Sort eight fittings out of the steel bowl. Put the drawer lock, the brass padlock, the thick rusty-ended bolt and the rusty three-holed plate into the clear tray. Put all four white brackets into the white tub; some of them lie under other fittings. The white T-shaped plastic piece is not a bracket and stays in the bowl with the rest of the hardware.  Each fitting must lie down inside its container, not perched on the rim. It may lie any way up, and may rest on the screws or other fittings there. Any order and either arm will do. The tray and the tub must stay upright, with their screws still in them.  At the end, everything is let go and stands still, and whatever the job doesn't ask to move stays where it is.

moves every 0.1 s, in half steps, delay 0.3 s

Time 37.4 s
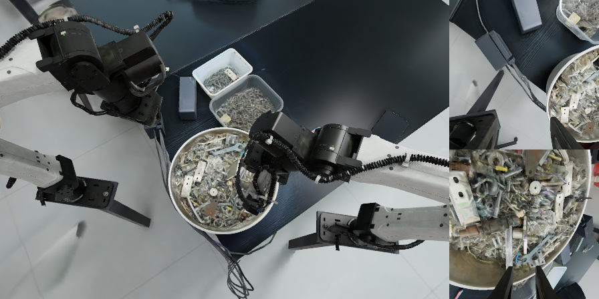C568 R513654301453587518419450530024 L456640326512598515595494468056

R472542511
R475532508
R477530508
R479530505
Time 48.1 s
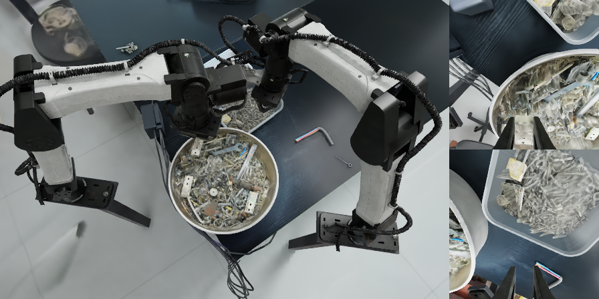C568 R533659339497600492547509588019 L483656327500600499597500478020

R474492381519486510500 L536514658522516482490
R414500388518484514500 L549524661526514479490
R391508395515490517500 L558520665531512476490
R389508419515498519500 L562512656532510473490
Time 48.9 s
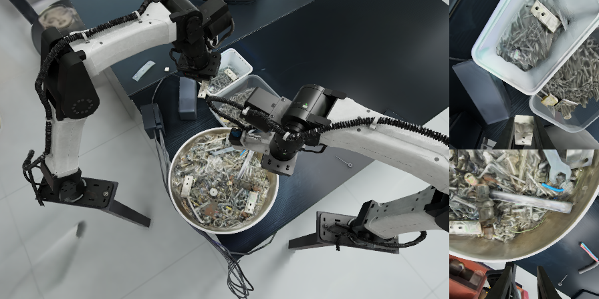C568 R527656301494600500528501596027 L488664369513599510596490473020

R448496499510510514500 L525480566519504487490
R466490511509512512500 L517472549516504490490
R475490517509510510500 L511470536514504490490
R481492515508508508500 L506470533512502491490
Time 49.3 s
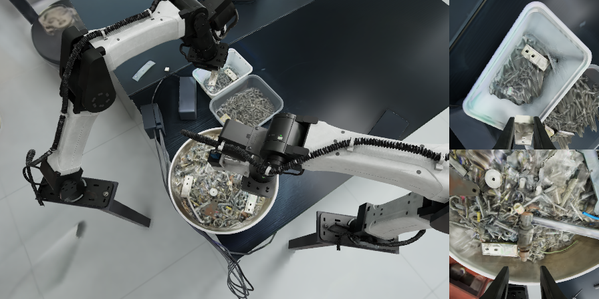C568 R517659292491600500527502596034 L494668381520597517594486470020

R485492514508506508500 L506472532511502493490
R485492514508506508500 L503472530511500493490
R485492514508506508500 L501472531511500493490
R488492511508506506500 L500478525509500494490
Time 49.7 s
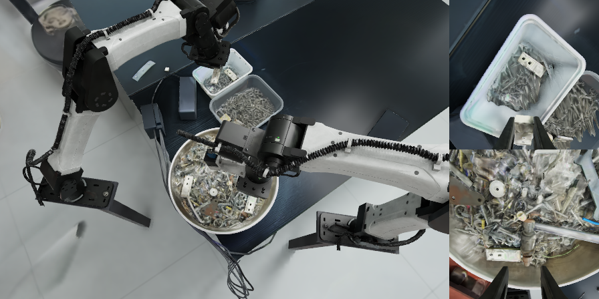C568 R515659292490599501528502596034 L496668383522596519594485469020

R492494508505504505500 L502482516507500496490
R495494505 L504484509505500497490
R497494503 L505486503
R500496500 L504492501
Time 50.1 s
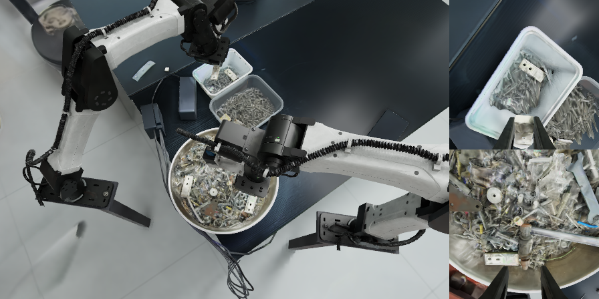C568 R514658293488599504530500595034 L495666385523595521594484469020

R500496500 L501496498
L501496498
L501496498
L500496498
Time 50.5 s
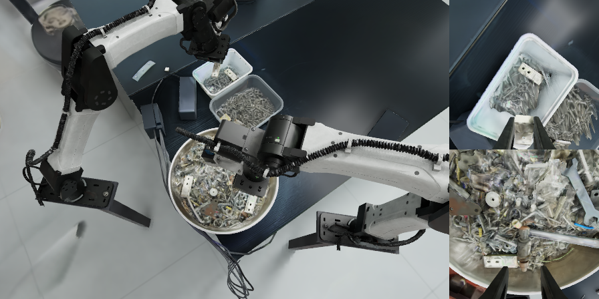C568 R513658294487599505531499595034 L496665387524594522593483468020

hold
L498496500
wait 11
R504512499499500496500 L502510500498500500490
R506522499498500492500 L502522500497500503490
R508546498494500483500 L504552499493498506490
R512570497491500473500 L506582499488498509490
R512580497491500471500 L504600499486498512490
R512576497491500473500 L501616498483498515490
R510558498493498479500 L500602498485498514490
R510550498494500483500 L500582498488498511490
R510544498494500485500 L502556500491498506490
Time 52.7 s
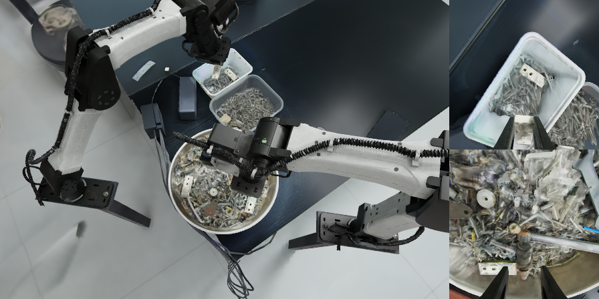C568 R513664294494600502531500595034 L496670387522595521594485469020

R510536498495500489500 L502542500493498504490
R510532498498500490500 L500538500495498503490
R510530498498500490500 L499540496493498506490
R510530498498500490500 L499542496493498506490
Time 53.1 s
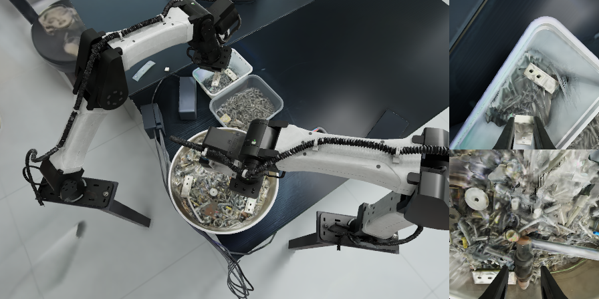C568 R513667294498600501531500595034 L496677387519597518594487469020

R512530497497500488500 L499542494493498506490
R512528497498500490500 L497540495493498506514
R512522497498500490500 L497526497495498503514
R508512498 L500512498498500500512
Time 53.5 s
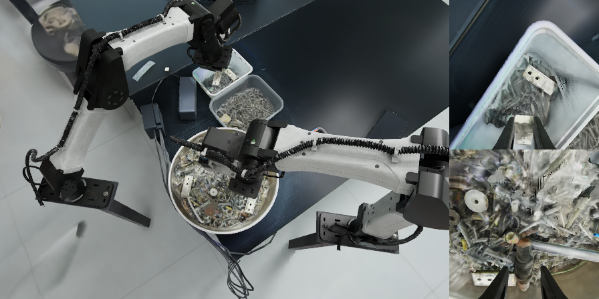C568 R513668294498600501531500595034 L496678387519597517594487469020

R504504499
hold
hold
R502500500500500500466 L498490499
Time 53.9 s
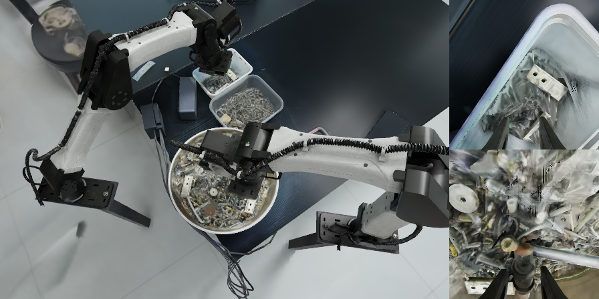C568 R514671294502600500531500595034 L496682387517597515595488470032

R502500500500500500466 L499478496501500498500
R502490500500500500479 L499450496505500495500
R502480500500500500479 L499422496510500489500
R502458500500500500479 L472392470508500490500
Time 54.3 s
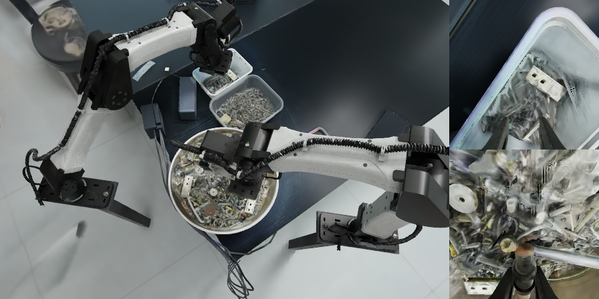C568 R514671294502600500531500595022 L496682387517597516595488470032

R502436500 L447364443508500492500
R507400511500502502490 L416364412501498498500
R515376519501504504490 L400382391496498501500
R555382554500516502490 L388420367488498509500
R590396589500524500490 L384452350482498517500
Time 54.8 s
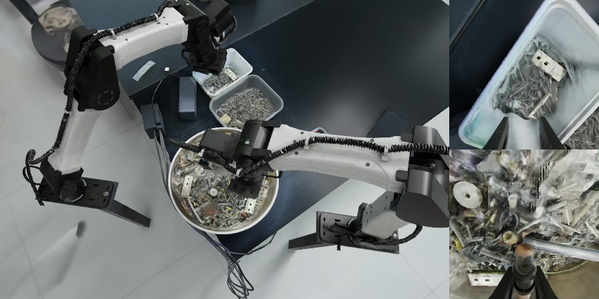C568 R514667294502600499531500595022 L491673382517597516595488471032

R606432620500532500490 L397466334480498517500
R597456632502532501490 L408468323479496516500
R564486641505530505490 L432470313482494509500
R537504647508528508490 L451472306483492506500
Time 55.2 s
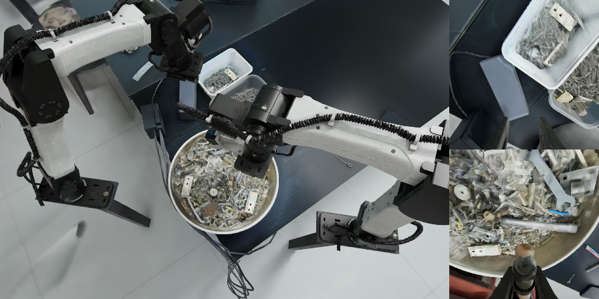C568 R520654305502600500542500591022 L475662364514598512596490472032

R510528656509528510490 L479482303484488502500
R493542663511528512490 L498488305485486498500
R480540660516528515490 L513496323486482495500
R474532653518526516490 L524498341488478493500
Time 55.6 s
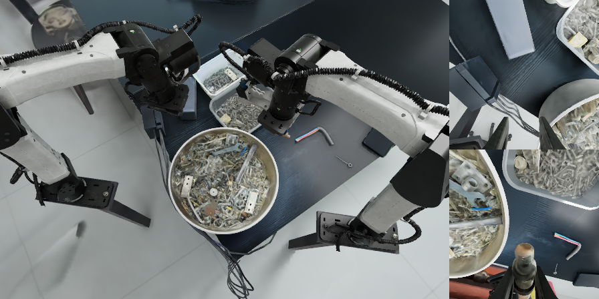C568 R533655330502600499562499578022 L469658331510599505595492471032

R473522631518524514490 L529498377489476490500
R475514614516522515490 L531498402491478488500
R482506583513518511490 L521498435494480491500
R486498561511514510490 L514500455494484493500
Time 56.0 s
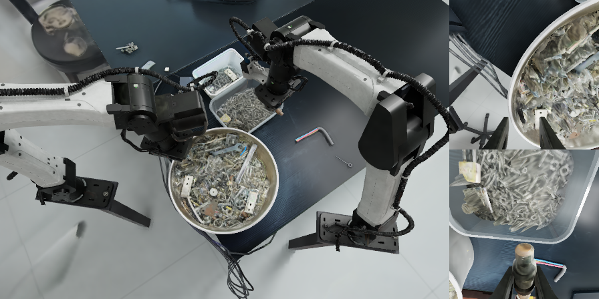C568 R531665352499600503572499569022 L474658304512599501596488473032

R490490542509510510490 L504502476495488497500
R491484531508508508490 L499502488498492499500
R494484524508508508490 L495504495
R493484522508508508490 L493504496
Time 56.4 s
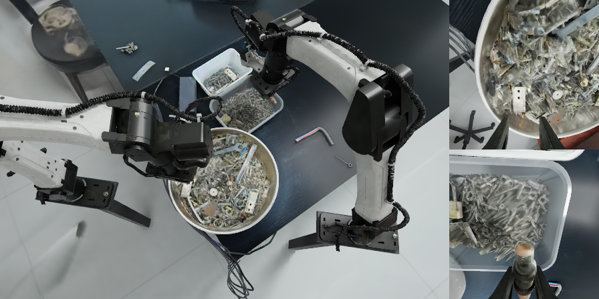C568 R530668360498600505576498565022 L478658296517599500597483480032

R493484522506506507490 L490504494
R495484520506506507490 L490504494
R494486518506506507490 L489504497
R497494511503504505490 L491504498
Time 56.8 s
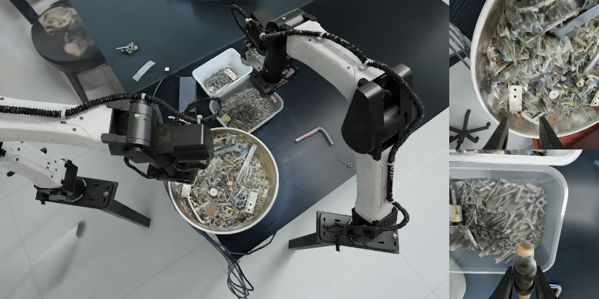C568 R530668361497600506577498564022 L479658296518598500597482483032

R497496505 L493502498
R496496501 L496500499
R496498501
R496498501
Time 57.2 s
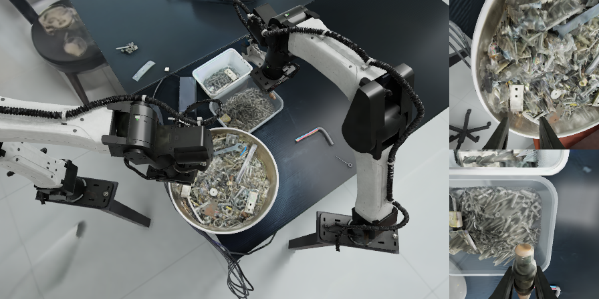C568 R530667363496600508578498562022 L478658295517598500597483483032

R498498499
L498496500
L498496500
hold
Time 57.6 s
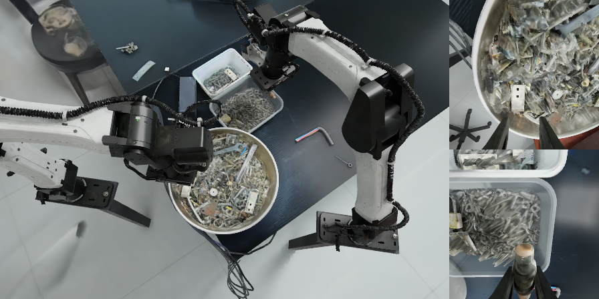C568 R529667364495599509578498562022 L478659295517599500597483483032

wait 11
L500512500500500506500
L500522500499500511500
R500506500498500499490 L500546500499500519500
R500516502497498497490 L500570500499500527500
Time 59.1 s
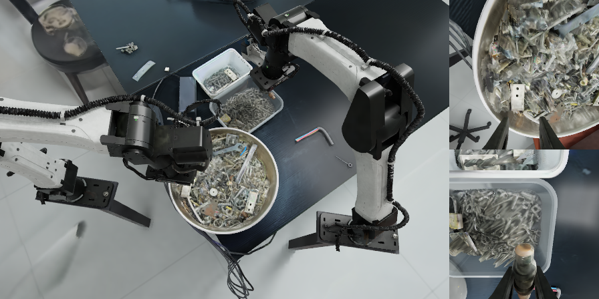C568 R529667363495600509578498562022 L478658295517598500597483483032

R500542502492498494490 L500574498499500527500
R500568502487498491490 L500564498500500523500
R500582502483498490490 L501546498500500516500
R502588500483498488490 L502542500500500515500
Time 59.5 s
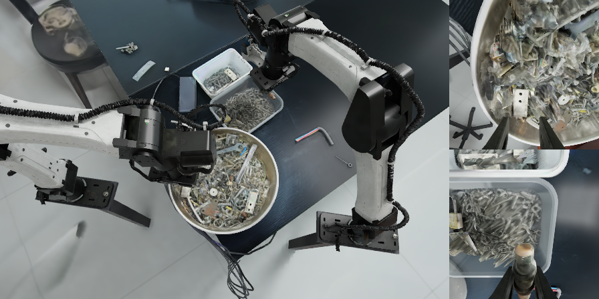C568 R529667363495600509578498562022 L478663295511599500598490483032

R500570502485498491490 L502534500499500511500
R499548504490498494490 L502526501500500508500
R499530504495498497490 L504520499500500506500
R498522507 L504520499
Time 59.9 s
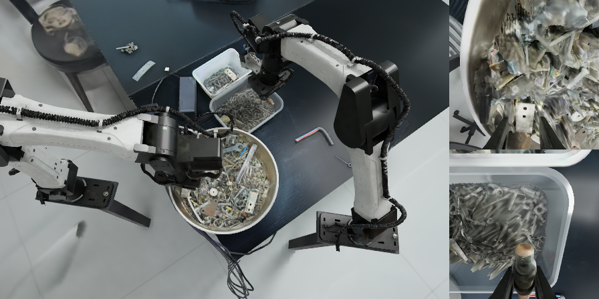C568 R530677363500600502578499562022 L477669295503600500598497483032

R498518507 L504520499
R499518504 L504520499
R499518504 L504516499
R501518504 L504508501
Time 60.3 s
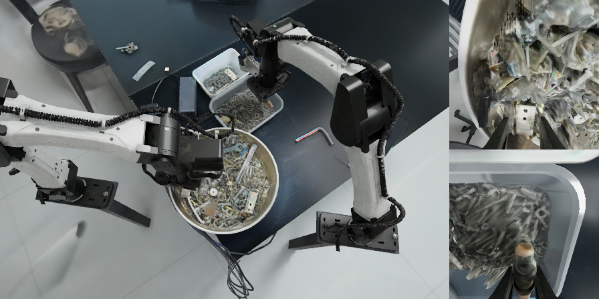C568 R529679363500600501578499562022 L477669295502600500598497483032

R500516502495500497514 L506502500500500498468
R500512502498498499514 L506500500500500498468
R500504502498500499512 L506500499500500498482
L506500499500500498481
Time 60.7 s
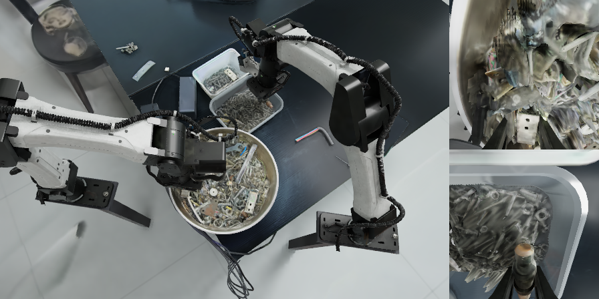C568 R529680363500600500578499562022 L477672295500600500599500483026

R503502497 L506500499500500498482
R506504492 L506500500
R506494492498500499500 L506490500
R506484492500500500500 L506480499
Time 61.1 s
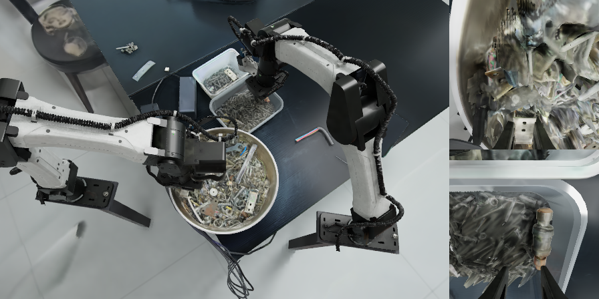C568 R529681365500600501578499562034 L477672295500600500599500483020

R504456493507500502500 L506456499
R504430493512500507500 L502436500
R517402461516498508500 L494410518499504504490
R528376431519496512500 L484396535500506510490
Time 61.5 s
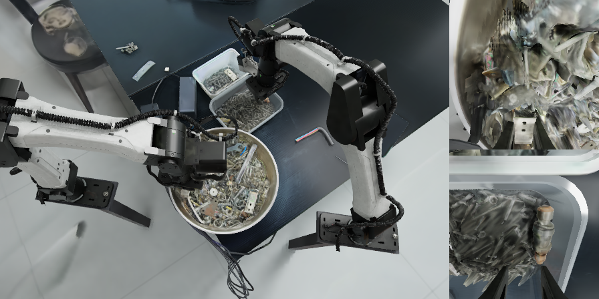C568 R529681364500600500578499562034 L478671295501600500599499483019

R543378390517494510500 L484410584501518512490
R548396372516492508500 L483438630502528516490
R547432350507490504500 L480476660503538520490
R543456341502488501500 L486496664500548518490
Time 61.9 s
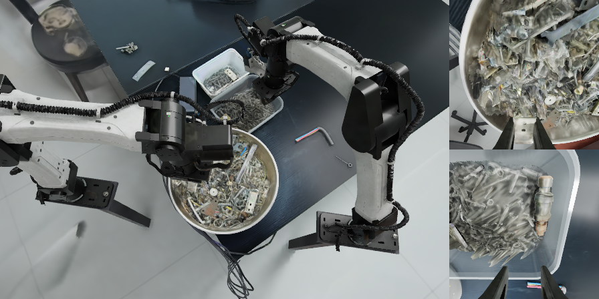C568 R534671357499600502578499562034 L484657298508600500598492482019

R525468337500486500506 L492508657505554511490
R515472329498486500506 L499512653509558504490
R483476327497484503506 L504518649516556498490
R463480328493484504500 L516522653521556493490
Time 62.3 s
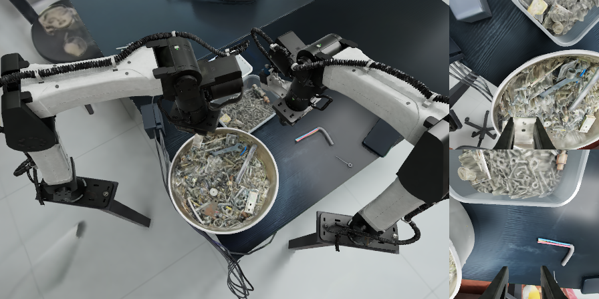C568 R542660333498600504574499567036 L487652325505600501596496472019

R428488345491484506505 L523528659528554487490
R406496363490486509500 L529530666533550483490
R383500387492488510505 L532528661537546483490
R362500409493488514500 L535524656539544482490
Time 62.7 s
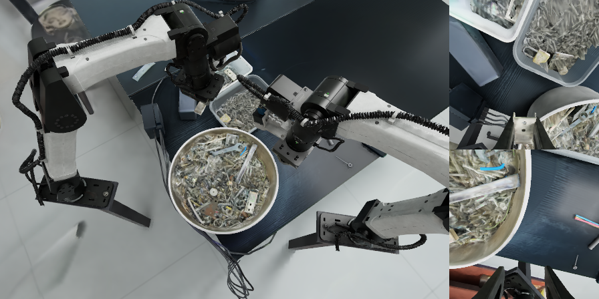C568 R537656306496600502561501579043 L488657349507600504588495452019

R348498437496490517500 L535514633535538483490
R348498452499490521500 L531506616533532485490
R368496465499492521506 L526498586526524489490
R386494473501494520506 L520492563522520490490
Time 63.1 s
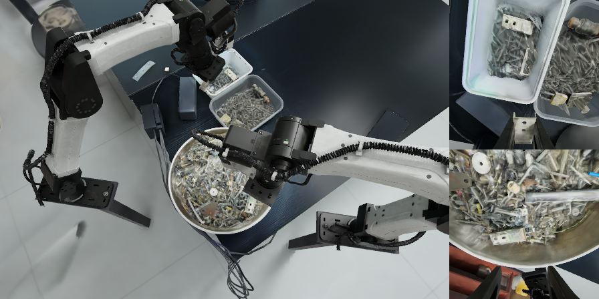C568 R519658287496600495548506587049 L491665371516598513577496436020

R419492481500496516506 L517488541516514492490
R439490486500498515500 L511486528511508495490
R462490489501502512500 L505488521509504496490
R473490490500502510500 L503490520508502498490
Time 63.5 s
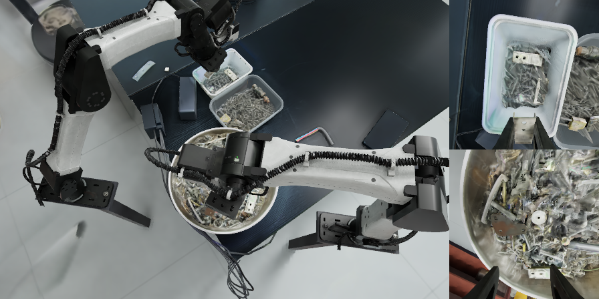C568 R500659281491599494541509591055 L494667382522595520570499428020

R479490491500502510500 L502490518506502499490
R480490493500502510500 L502490516506502499490
R482490494500502510500 L501492514
R482490494502502508500 L498496509
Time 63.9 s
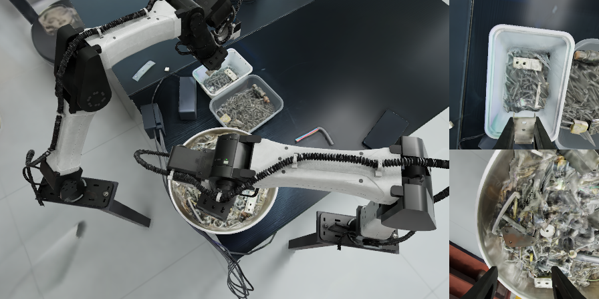C568 R496659281489599493540510591057 L494667383524595521568499427020

R484490494502502508500 L500496506
R489490497501502506500 L501496504
R494494500
R499496502
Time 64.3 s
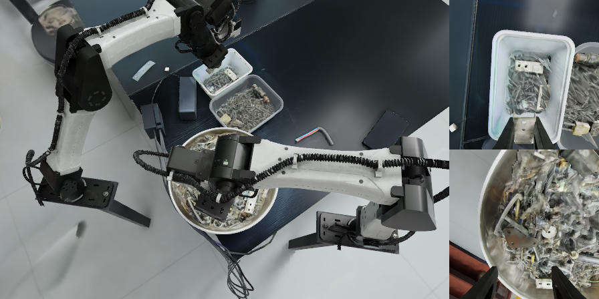C568 R495659280488599493540511591057 L495666385525594522567500426020

R499496502
R500496502
R500496502
R500496502
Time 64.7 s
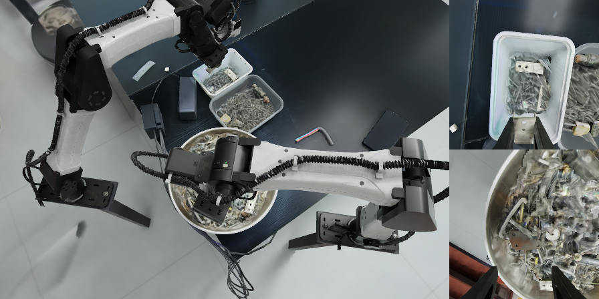C568 R494659279487599493541511591057 L495666385525594523567500426020

R500496502
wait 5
R502510501500500498500 L498512500499500502490
R500522502499500494500 L498526500497500503490
R500544500499500488500 L496556501492500508490
R500566500498500482500 L496586501488498511490
R500574498497500480500 L494596500487498514490
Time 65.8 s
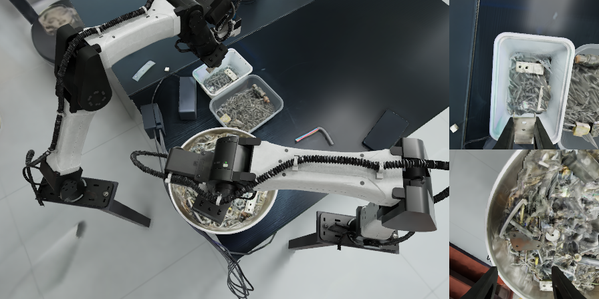C568 R494658280486599494541512591057 L495666385525594523567500426020

R501570498498500482500 L493586498487498514490
R501552498499500486500 L493558498492498508490
R503544495499500488500 L494538500495498505490
R505538495499500488500 L496518501
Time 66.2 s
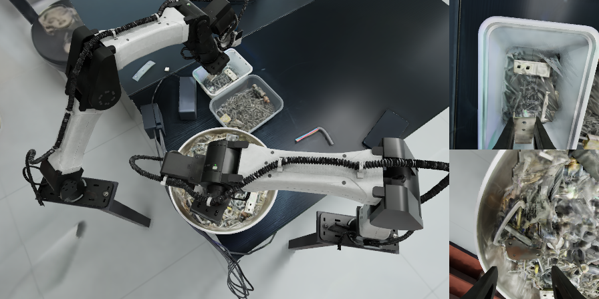C568 R493664280492599493541510590057 L495678385520596518567500426020

R505532495500500490500 L494512500
R505526497498500492500 L493512498
R505522497498500492500 L493512498
R506522499498500492500 L493512498
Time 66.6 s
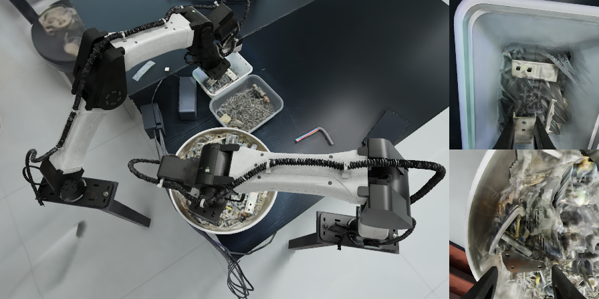C568 R493668279494600492541510591057 L495682386518597517567500426020

R506524499500500492500 L493512498
R506520499500500494500 L493510498497500503514
R504514499 L493506498497500503514
R504506499 L495504497496500501512
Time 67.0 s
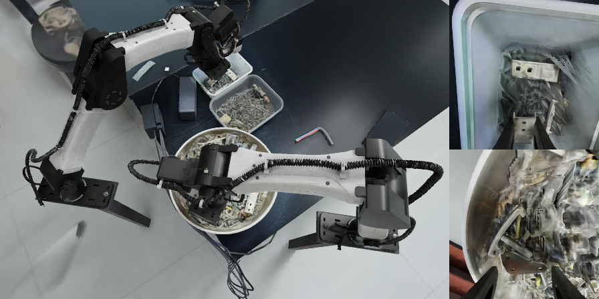C568 R493669279495600492541509591057 L495683386517597516567500426020

R504506499 L495502497
R504506499 L497500495
R504506499 L498500492
R504506501500500498460 L500490494500500498500
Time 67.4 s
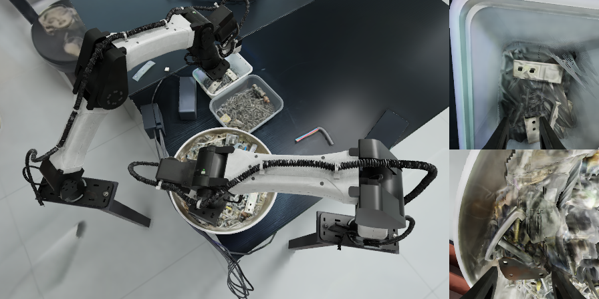C568 R493670279496600492542509591057 L494684386517597516568500426032

R504504501500500498460 L500478494
R504496501501500498460 L500452494505500495500
R504486501501500498460 L501424496510500489500
R504464501505500495460 L484390477513500484500
